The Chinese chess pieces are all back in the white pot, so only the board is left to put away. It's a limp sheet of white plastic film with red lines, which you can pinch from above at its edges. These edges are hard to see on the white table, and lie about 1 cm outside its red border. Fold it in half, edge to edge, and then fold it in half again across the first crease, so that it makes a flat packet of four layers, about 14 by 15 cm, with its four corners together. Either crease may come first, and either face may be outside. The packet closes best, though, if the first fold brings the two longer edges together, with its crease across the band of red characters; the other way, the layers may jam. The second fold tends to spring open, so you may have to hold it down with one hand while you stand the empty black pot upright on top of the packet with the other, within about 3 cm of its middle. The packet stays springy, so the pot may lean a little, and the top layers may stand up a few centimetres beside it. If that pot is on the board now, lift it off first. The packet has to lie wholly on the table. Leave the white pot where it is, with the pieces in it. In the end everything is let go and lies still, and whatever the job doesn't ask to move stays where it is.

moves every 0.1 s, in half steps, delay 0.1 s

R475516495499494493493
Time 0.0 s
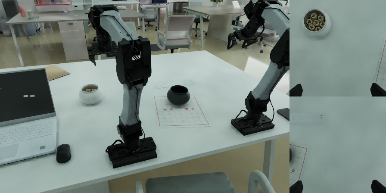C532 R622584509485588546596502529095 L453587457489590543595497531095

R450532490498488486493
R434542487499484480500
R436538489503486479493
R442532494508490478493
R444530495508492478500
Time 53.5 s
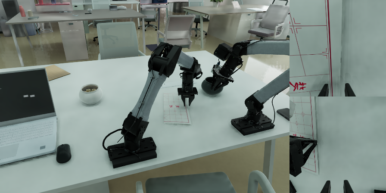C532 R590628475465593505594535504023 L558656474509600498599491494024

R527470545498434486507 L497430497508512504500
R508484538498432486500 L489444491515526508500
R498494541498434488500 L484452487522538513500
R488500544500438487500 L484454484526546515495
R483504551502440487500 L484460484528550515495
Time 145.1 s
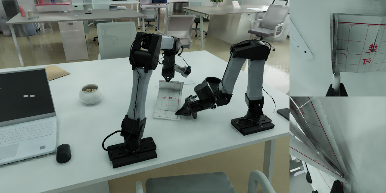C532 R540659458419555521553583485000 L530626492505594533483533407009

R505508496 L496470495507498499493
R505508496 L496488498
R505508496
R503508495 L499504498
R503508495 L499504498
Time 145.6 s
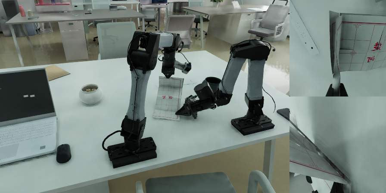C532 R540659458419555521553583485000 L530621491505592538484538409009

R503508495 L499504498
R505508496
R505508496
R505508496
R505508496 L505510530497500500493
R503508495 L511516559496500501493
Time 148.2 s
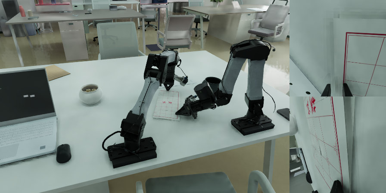C532 R540659459419555521553583485000 L535657521500598520483520403017

R503508495 L498508504
R503508495 L497510505
R503508495 L497510505
R505508496 L498504504497500497515
R505508496 L501500502499502498515
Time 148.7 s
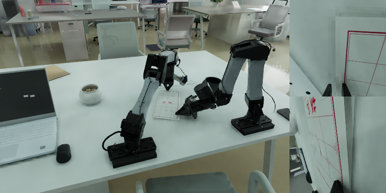C532 R540659459419555521553583485000 L535657522502598520484520403019

R505508496 L502490499500502500509
R503508495 L500480494
R503490495 L500472494
R503474495 L502464496503502500500
R507474520 L499482493
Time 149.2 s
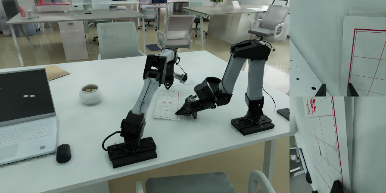C532 R540659458420557521555582485000 L535654523503598521485522404030

R506478545 L498496488
R494478542500496506500 L499492490
R490476545502496509500 L499490490
R489476540502496509500 L499490490
R489474546503498510500 L499488493
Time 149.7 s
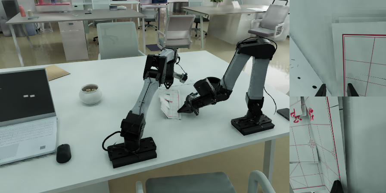C532 R544659464423561519559579484000 L535655523503598520484521403030

R488474542503498510500 L502480499
R485482528503498510500 L503474500
R482488523503498510500 L504476502
R481488518505498509500 L503476503
R484490516505500509500 L503484500
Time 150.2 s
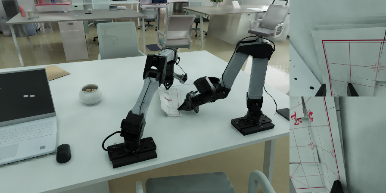C532 R544659469422560518558580484000 L535653522503598521484521404030

R489496515504500507500 L502496499
R492500512504502507500
R495504512
R498508510
R502512509
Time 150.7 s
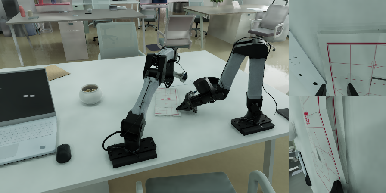C532 R542659469420557519555582485000 L535652523503598521484522404030

R504510507
R504508507
R505508506
R506510508
R506510508
R506512508
R506510508
R506510508
R505496506 L494502508501496502500
R505482506 L490500516503494500500
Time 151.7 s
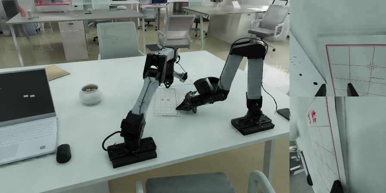C532 R542659470419555519554583486000 L535652523503598521484522404030

R505464506 L487500524507492499500
R504448507 L486512527507490499500
R497446515 L479528525503488500500
R487440524504500507500 L475526529504486499500
R474444550506492516500 L476526533504486499500
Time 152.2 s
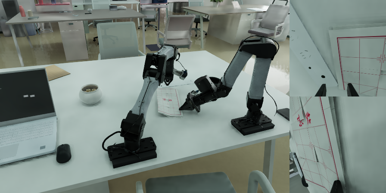C532 R547658469425564518562577482000 L534649525503596526486526405030

R469446565505486519500 L477528535506486500500
R464446557508484522500 L482530528503488500500
R458454543509480524500 L486538512498492501500
R456462535511478525500 L490542506496494501500
R459464535509480524500 L490544503494494502500
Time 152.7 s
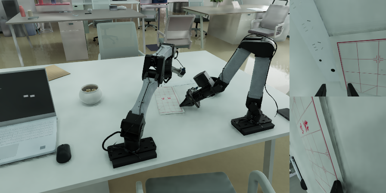C532 R548659477426566515564575482000 L532647530502595531490531405030

R462472527511486522500 L492530506497494500500
R470482517511490519500 L492530506497494500500
R473486515510494518500 L493532504
R479490512509496514500 L493528504
R486496509506498510500 L496520501
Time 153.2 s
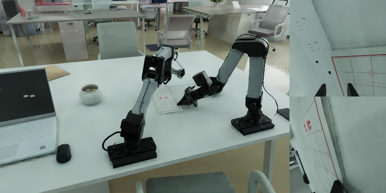C532 R545659480421560511559580488000 L531651530501595530493530405030

R491500508505498509500 L500508500
R494504508505500506500
R497508505
R501512504
R501512504
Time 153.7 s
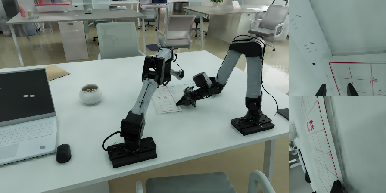C532 R544659481419557511556582490000 L530652531501596530493530405030

R503512503
R503510503
R504512502
R504512502
R504512502 L502496499
R505512503 L502496499
R505512503 L503496500
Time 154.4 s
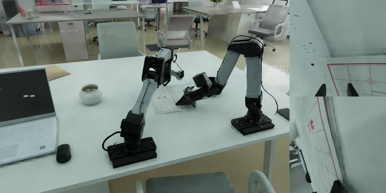C532 R543659481418556512555583491000 L530653530501596529493529404030

R504512502 L503490503
R504512502 L503490503
R504512502 L503490503
R504512502 L503490503
R504512502 L503490503
R505512503 L501490504
R504512502 L500492503
R504512502
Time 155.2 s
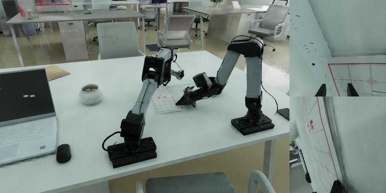C532 R543659481418556512555583491000 L530652531501595530493530405030

R504512502 L499506496
R504512502 L499506496
R505512503 L499506496
R505512503 L500506497
R504512502 L499506498
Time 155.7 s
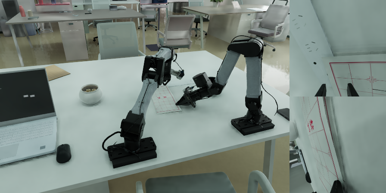C532 R543659481418556512555583491000 L530651531501595530493530405030

R504512502 L499506498
R505512503 L499506498
R504512502 L500504497
R504512502
R504512502
R504512502 L501494504
R505512503 L501494504
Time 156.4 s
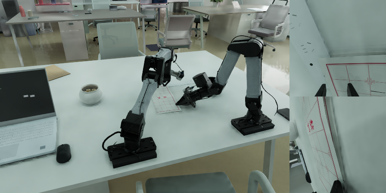C532 R543659481418556512555583491000 L530653530501596528493528404030

R504512502 L501494502
R504512502 L501494502
R505498503 L501496502
R504484502 L501494502
R503466503 L500494500
R503452503 L500494500
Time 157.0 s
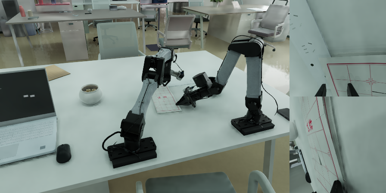C532 R544659480420558511557581489000 L530653530501596529493529404030

R498442507 L500494500
R488428510505500509500 L500494500
R477430517509498514500 L500496500
R468430521511498519500 L500494500
R462432527514498522500 L500494500
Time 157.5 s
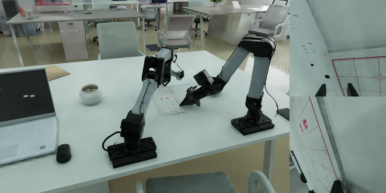C532 R549658478426566508565575485000 L530653530501596529493529404030

R461430528516498526500 L500496500
R459428529516498526500 L500496500
R459428529516498526500 L500496500
R462432527516500526500 L500496500
R470448520512500521500 L500496500
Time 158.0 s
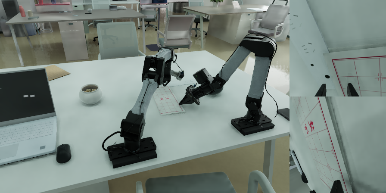C532 R547654480423563510562577487000 L530653530501596529493529404030

R481468511509500516500 L500496500
R488482507505500509500
R491488505502500506500
R496494501
R497496500
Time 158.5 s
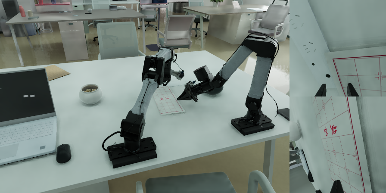C532 R544650481420558512558581490000 L530652530501596529493529405030

hold
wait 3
R507508484500484500500 L485498504500490500500
R513514466500470500500 L470498507500480500500
R520520452500456500500 L456496513503470500500
R525530440500450497500 L443500516503464500500
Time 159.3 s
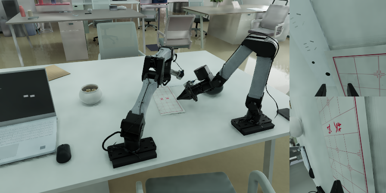C532 R544649480418556507556583494000 L530652530500596529496529404030

R526542444498458494500 L436502517503460500500
R523550452496470493500 L440502516503462500500
R523554462494480490500 L452502512501468502500
R522556471494488490500 L470502507501478502500
R519550479496492493500 L482504507501486502500
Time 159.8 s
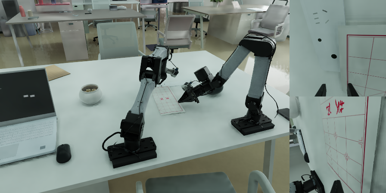C532 R545651475417555492555583505000 L521650533495595531514531406030

R517544483496494493500 L487524500496490501500
R517540486498496494500 L489528499496492501500
R515534487498496494500 L488530502496494501500
R515536487498496494500 L488536502494494502500
R517540486496498493500 L491532502497496503500
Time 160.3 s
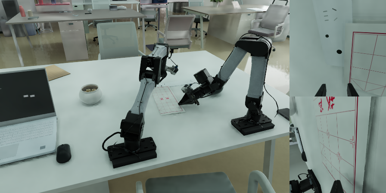C532 R546654474417555491555583506000 L520647533495595532517532407030

R518540487495498494500 L491530502497496503500
R520540486496498495500 L493528498
R518534487496498495500 L498510501
R517530486498496494500 L501502504
R514524486498496494500
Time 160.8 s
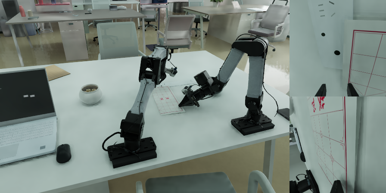C532 R546657474417555491555583506000 L519651533493595531519531407030

R514524486496496493500
R515524487496498493500
R515524487495498494500 L502496499
R514524486495498494500 L502494499
R511520488496498495500 L500494500
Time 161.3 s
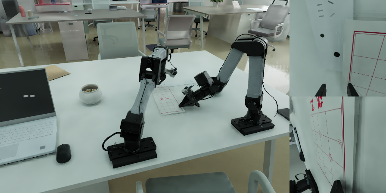C532 R547658474418556490556583506000 L519652533493595530519531407030

R508512494 L500492500
R506512495 L501490502
R506512495496500495500 L500490500
R506512495498500494500 L501488502
R506510495498500494500 L501488502
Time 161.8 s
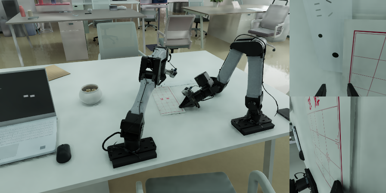C532 R547659473417555490555583507000 L519653533493595530519530407030

R506510495498500494500 L501488502
R506510495498500494500 L501488502
R506510495498500494500 L501488502
R507510496498502494500 L501490502
R507510496496502495500 L501492502
R506508498496502495500 L500496500
R506508498
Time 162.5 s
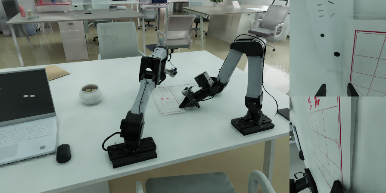C532 R547659473417555490555583507000 L519652533493595530519531407030

R506506498
R505506496
R505506496 L500512500497500500500
R505506496 L500526500
R506506498 L501536502496500498500
R505506496 L499546498493500501500
R505506496 L498538501
R505506496 L498542501
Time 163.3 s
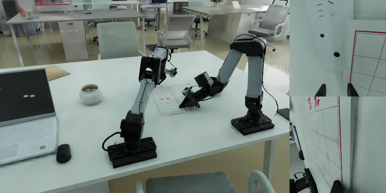C532 R547659473417555490555583507000 L519652534493595531519531407030

R506506498 L497556497493500501500
R506506498 L497562497493500501500
R505506496 L497552497494500500470
R505506496 L500538500499500498470
R505506496 L502524499500500500488
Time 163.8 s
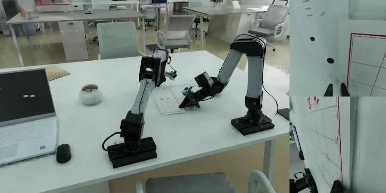C532 R547659473417555490555583507000 L519657533492596528519529406006

R504506499 L502522496
R503506497 L502522496
R503506497 L502522496
R503506497 L503520500
R504506499 L503522500
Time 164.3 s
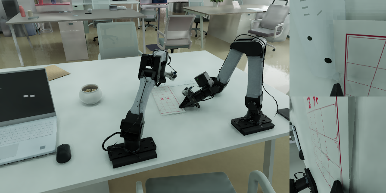C532 R547659473417555490555583507000 L519657532493595529519530406000

R504506499 L504520499
R504506499 L503522497
R503506497 L502520499
R503506497 L503520497
R503506497 L503520497
R504506499 L500520497
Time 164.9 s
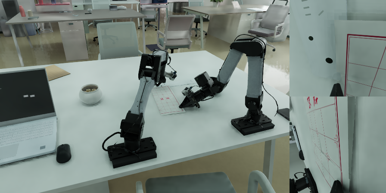C532 R547659473417555489555583507000 L519657532493595530519531407000

R504506499 L500520497
R504506499 L499518493
R504506499 L499514490494500500500
R504506499 L499514490494500500500
R504506499 L499514490494500500500
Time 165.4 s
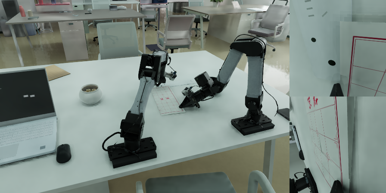C532 R547659473417555489555583507000 L519658534492595531519532407000

R504506499 L499510490494500500500
R504506499 L499510490
R504506499 L501508492
R504506499 L502502496
R504506499 L503494503
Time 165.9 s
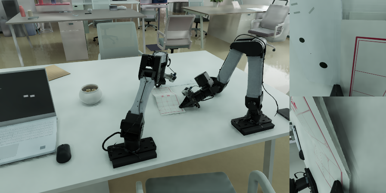C532 R547659473417555489555583507000 L519660532492596528519529406000

R503506497 L503494503
R503506497 L504494505
R504506499 L504494505
R506506500 L503494503
R504506499 L501494504
R504506499 L503494503
R504506499 L503496503
R504506499 L503496503
R504506499 L498494504
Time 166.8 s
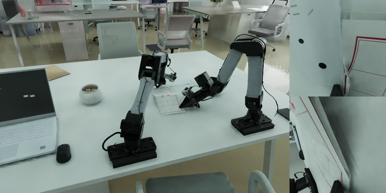C532 R547659473417555489555583507000 L519660532493596528519529406000

R504506499 L498496504
R504506499 L498496504
R504506499 L498488513504500502514
R504506499 L495480519507500502506
R504506499 L496470517507500502510
R504506499 L494470502503500503505
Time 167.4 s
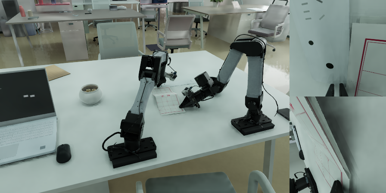C532 R547659473417555489555583507000 L520658534494595530520531407008

R504506499 L492474494501500504523
R506506500 L492476491498500504518
R506506500 L492480494498500504510
R504506499 L492478496
R504506499 L494486500
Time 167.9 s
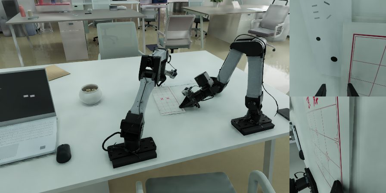C532 R547659473417555489555583507000 L520654534494595531520531407031

R504506499 L493502495
R504506499 L493504495
R504506499 L493504498
R504506499 L494504500
R504506499 L496504501
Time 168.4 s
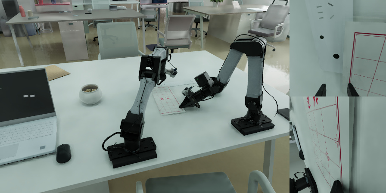C532 R547659473417555489555583507000 L520653533494595531520531407031

R504506499 L496502501
R504506499
R506506500 L500496503
R506506500 L500494503
R504506499 L500494503
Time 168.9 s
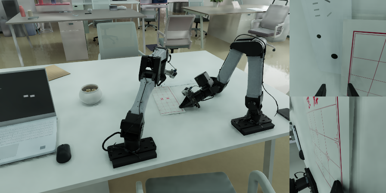C532 R547659473417555489555583507000 L519654533493595530519531407031

R504506499 L501496502
R504506499
R504506499
R504506499 L500508500
R504506499 L498516501499500498500
R506506500 L500524500497500500500
R506506500 L500520503496500498500
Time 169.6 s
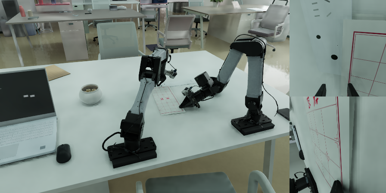C532 R547659473417555489555583507000 L519654533493595530519531407031

R504506499 L500524503
R504506499 L497528500
R504506499 L496528493
R504506499 L496524493
R504506499 L497510500
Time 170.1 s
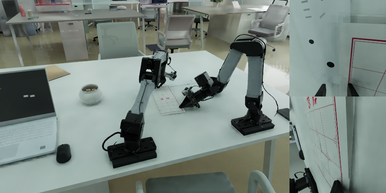C532 R547659473417555489555583507000 L519658533492596528519529406031

R504506499 L497508500
R506506500 L497508500
R504506499 L497508500
R504506499 L497508500
R504506499 L497508500
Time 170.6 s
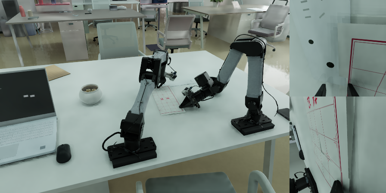C532 R547659473417555489555583507000 L519659533492596528519529406031

R504506502 L497508500
R506506500 L497508500
R503506500 L497508500
R504506499 L499510498499500498470
R504506499 L499514498499500498470
R504506499 L499512498502500499487
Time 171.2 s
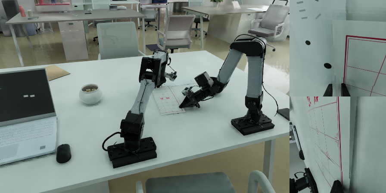C532 R547659473417555489555583507000 L519659533493596527519528406011

R504506499 L497510500503498500493
R504506499 L497510500503498500493
R504506499 L497510500500498500493
R504506499 L497510500
R504506499 L497510500
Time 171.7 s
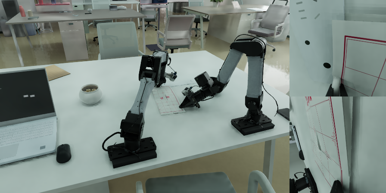C532 R547659473417555489555583506000 L520659533493596529518529406009

R503504500 L497510500
R504504499 L497510500
R503506500 L497510500
R503506500 L497510500
R504506499 L497510500
R503506500 L497510500
R504504499 L499496498
R506504500 L500480497
R506504500 L503462495
R504504499 L505452493
R504504499 L507444484
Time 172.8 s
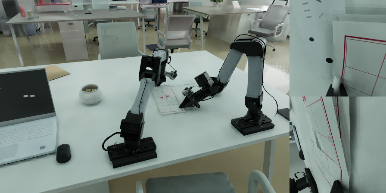C532 R547659473417555489555583506000 L519655532493596528518529406008

R504504499 L506442476497498500493
R504504499 L507438462494498500493
R504504499 L511422454495498497493
R504504502 L511444457493498498493
R504504502 L513434453495498497493
